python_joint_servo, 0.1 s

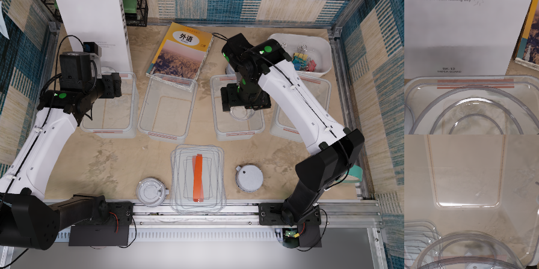R joints 31 108 108 -90 0 26, 300 -129 188, -1 0 -100, 9 -100 0, 79. L joints -5 78 61 -30 -3 -4, 385 280 184, 67 0 -75, 0 -100 0, 78. Camera 1 3 877, 30 -2 -96, 0 -100 3
right.servo_j([0.534, 1.882, 1.883, -1.570, 0.005, 0.449])
right.gripper.move(0.079)
left.servo_j([-0.087, 1.367, 1.071, -0.525, -0.051, -0.075])
left.gripper.move(0.078)

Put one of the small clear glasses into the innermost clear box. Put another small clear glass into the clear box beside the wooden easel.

right.servo_j([0.529, 1.877, 1.807, -1.494, 0.005, 0.438])
right.gripper.move(0.073)
left.servo_j([-0.087, 1.387, 1.022, -0.460, -0.051, -0.075])
left.gripper.move(0.072)
